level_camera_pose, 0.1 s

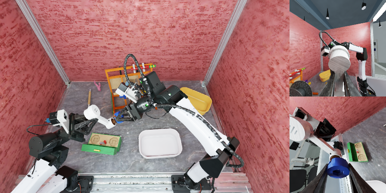R -97 507 312, -87 44 -21, 11 59 80, 46. L -183 463 277, 86 -45 25, 29 2 -96, 18. Camera 883, 0 77 63, 100 0 0
R476627328413544479511559580046 L454616319586455525529502404018

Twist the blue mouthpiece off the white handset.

R478625327413543475507560580033 L454616319586455525529502404003
